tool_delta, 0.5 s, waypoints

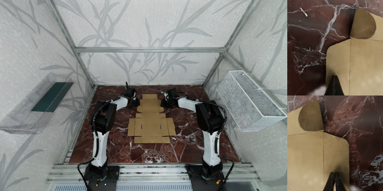R 160 782 536, -41 82 40, 89 45 -2, 0. L -49 781 541, 39 83 41, 90 -44 2, 0. Camera 798, 0 77 64, 100 0 0

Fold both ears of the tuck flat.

R524445462499501499500 L524558459499502501500
